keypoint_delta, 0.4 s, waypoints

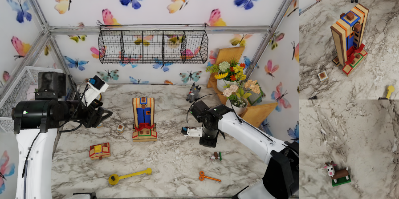R 266 740 382, 20 97 13, 28 -19 94, 35. L -155 481 368, 55 64 54, 70 0 -71, 53. Camera 867, 0 76 65, 100 0 0

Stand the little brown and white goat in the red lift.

R517541497522488463504509459 L500500500503500497497500503
